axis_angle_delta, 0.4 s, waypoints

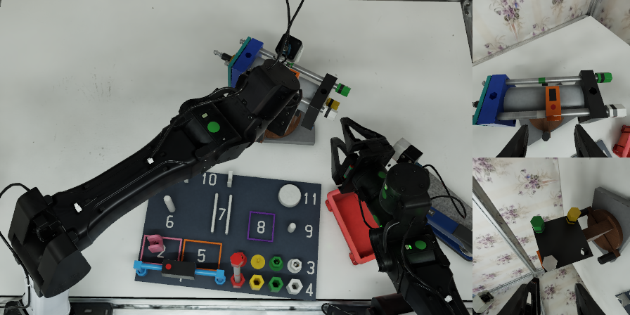R 313 -212 197, 90 36 -26, -35 19 -92, 45. L 378 -98 239, 68 -38 -63, -50 -87 -1, 44. Camera -23 -23 990, 34 0 -94, 1 -100 1

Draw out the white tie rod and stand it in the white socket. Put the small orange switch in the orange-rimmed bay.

right position: 0.0 0.0 0.0; rotation: -0.02 -0.26 0.97 0.1; gripper: 4.6
left position: 1.0 -0.5 -0.8; rotation: 0.18 0.90 0.39 3.0; gripper: 4.4
